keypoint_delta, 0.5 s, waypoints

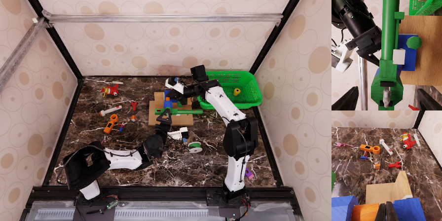R 16 698 521, -86 50 12, 11 -5 99, 0. L 9 706 411, 27 -2 96, 1 100 2, 76. Camera 912, 0 85 53, 100 0 0

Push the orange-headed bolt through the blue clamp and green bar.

R498501500500501498500501498 L494499477499503502496495501
